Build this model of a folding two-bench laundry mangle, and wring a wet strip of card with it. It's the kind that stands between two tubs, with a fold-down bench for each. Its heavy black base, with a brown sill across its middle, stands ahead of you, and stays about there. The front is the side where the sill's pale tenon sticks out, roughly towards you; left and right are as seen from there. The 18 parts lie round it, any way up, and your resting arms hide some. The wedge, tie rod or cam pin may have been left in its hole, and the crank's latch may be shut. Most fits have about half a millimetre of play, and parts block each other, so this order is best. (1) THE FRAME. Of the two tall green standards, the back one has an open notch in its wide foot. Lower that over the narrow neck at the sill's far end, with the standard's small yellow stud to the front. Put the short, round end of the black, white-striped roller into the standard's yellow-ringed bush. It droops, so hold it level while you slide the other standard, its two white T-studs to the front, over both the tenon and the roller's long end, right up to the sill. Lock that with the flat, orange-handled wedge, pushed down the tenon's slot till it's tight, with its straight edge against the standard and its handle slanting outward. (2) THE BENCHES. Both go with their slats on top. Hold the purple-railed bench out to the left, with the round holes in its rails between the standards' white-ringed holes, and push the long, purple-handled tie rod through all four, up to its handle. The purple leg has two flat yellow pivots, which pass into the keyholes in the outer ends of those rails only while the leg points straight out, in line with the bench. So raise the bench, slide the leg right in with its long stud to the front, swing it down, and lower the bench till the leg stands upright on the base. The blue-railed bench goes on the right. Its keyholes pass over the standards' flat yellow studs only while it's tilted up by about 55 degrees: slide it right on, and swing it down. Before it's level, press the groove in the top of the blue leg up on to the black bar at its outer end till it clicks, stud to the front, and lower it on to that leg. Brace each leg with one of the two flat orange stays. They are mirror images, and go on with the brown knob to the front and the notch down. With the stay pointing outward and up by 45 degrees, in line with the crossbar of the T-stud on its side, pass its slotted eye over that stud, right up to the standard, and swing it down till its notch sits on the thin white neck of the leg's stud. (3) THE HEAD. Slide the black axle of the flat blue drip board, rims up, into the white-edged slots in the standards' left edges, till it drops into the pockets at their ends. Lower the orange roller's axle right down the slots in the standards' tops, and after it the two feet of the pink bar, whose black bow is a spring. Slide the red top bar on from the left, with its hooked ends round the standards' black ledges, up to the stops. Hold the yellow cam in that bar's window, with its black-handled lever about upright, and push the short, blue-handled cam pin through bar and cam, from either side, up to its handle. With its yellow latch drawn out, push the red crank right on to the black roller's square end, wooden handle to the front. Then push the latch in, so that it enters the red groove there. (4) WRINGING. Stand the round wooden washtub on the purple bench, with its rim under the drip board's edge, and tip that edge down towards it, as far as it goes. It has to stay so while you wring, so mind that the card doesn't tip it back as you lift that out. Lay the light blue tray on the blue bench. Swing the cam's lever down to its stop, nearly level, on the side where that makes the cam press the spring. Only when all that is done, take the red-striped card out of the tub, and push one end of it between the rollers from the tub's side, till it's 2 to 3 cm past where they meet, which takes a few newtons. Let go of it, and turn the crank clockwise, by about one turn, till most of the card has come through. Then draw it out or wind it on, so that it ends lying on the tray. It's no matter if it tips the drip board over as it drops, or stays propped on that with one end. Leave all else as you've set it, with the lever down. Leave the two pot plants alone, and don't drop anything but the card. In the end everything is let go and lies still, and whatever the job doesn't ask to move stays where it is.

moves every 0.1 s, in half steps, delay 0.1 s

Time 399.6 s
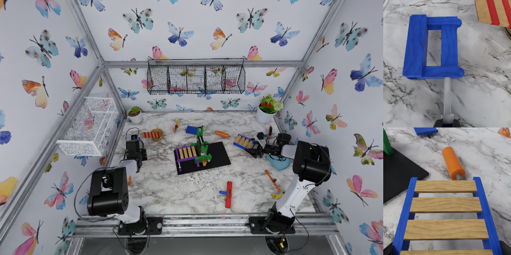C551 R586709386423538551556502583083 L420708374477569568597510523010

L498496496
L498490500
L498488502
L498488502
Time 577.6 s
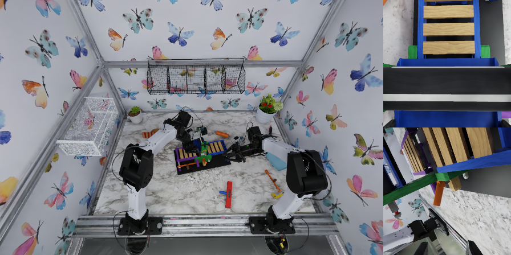C551 R543695355414551499549583473035 L507692373553584510519500402082

L494502498
L494502498
L496502498
L496502498
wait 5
L506496500502502498490
L516490503504504494490
L518488503504504492490
L518488505504504492490
L526490503504504490490
L530490503503504488490
L536490506503504488490
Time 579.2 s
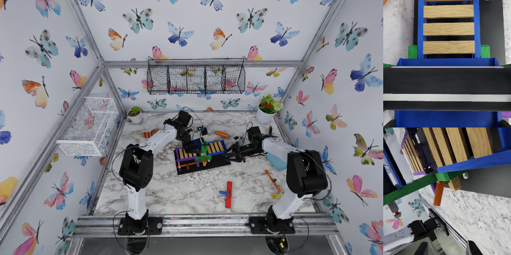C551 R543695355414551499549583473035 L507692373552585510519500402082

L534490506503506488490
L532490506503506488490
L526494505502504490490
L522498503500504492490
L518500503498502494490
L518500503498502494490
L518500503498502494490
L518500503500502494490
L518500503500502494490
L518500503500502494490
L516500503500502494490
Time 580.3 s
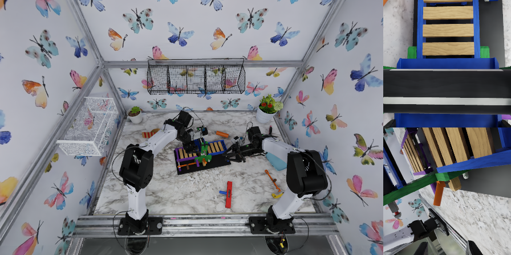C551 R543695355414551499549583473035 L508692373552585511520500402082

L516500503500504494490
L512500503500504494490
L510500500
L506498500
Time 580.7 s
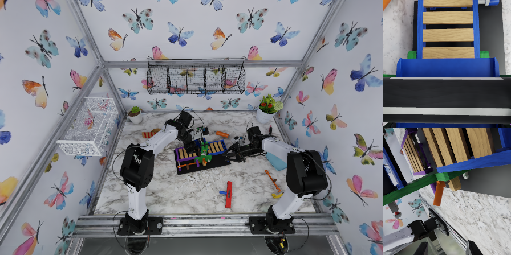C551 R543695355414551499549583473035 L509692373554584511519500402082

L500494498
L500494498
L502494498
L500494498
L500494500
L502494498
L500494498
L500494498
L500494498
L502496498
